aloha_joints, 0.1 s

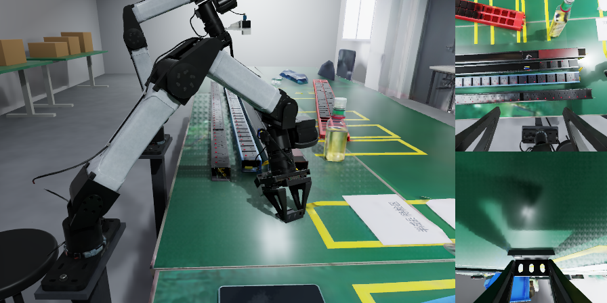R joints 29 131 98 -58 26 -90, 413 -167 19, 21 -39 -90, 87 48 -1, 50. L joints 13 77 98 -85 6 12, 271 356 314, 46 1 -89, 0 -100 -1, 95. Camera 269 -826 407, -1 94 -34, 100 1 0
[0.228, 1.337, 1.708, -1.476, 0.098, 0.212, 1.00, 0.503, 2.289, 1.718, -1.010, 0.460, -1.578, 0.53]

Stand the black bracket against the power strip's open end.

[0.228, 1.337, 1.708, -1.476, 0.098, 0.212, 1.00, 0.492, 2.234, 1.739, -1.068, 0.374, -1.570, 0.11]
